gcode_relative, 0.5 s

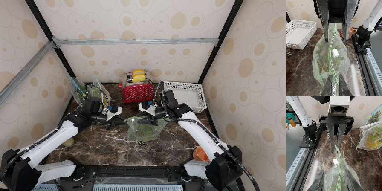R 214 -46 283, -7 91 -40, 100 7 -1, 35. L 211 39 252, 2 -92 -39, -100 -4 4, 11. Camera -121 -71 878, 64 1 -77, 1 -100 -1

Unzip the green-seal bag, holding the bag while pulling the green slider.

T1 G91 G1 X0.7 Y13.1 Z-9.6 A-0.2 B0.2 C-0.2 S36.0
T2 G91 G1 X-0.5 Y0.0 Z0.1 A-0.1 B0.5 C0.1 S0.0
